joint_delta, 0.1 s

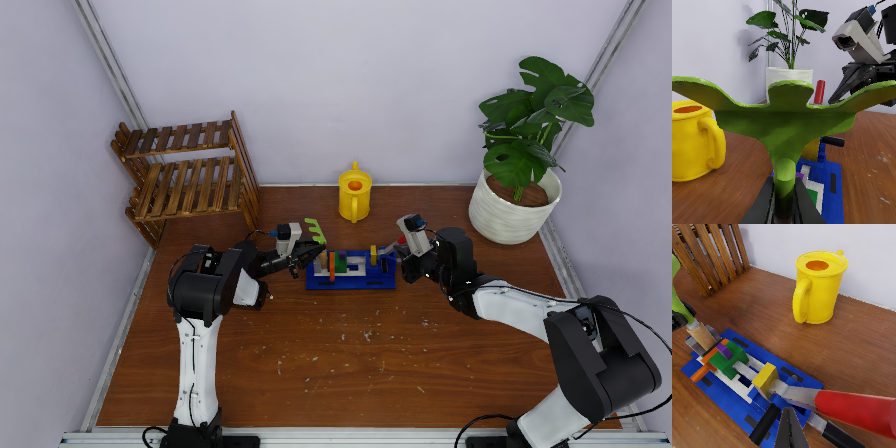R joints 21 93 46 20 -14 -4, 408 -93 139, 70 55 -45, 60 -80 -5, 0. L joints -8 132 55 89 62 -11, 435 94 120, 33 -94 9, -94 -33 1, 13. Camera -108 43 882, 63 1 -78, 0 -100 -1

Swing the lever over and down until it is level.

R538477561375619534500 L500500500500500500497
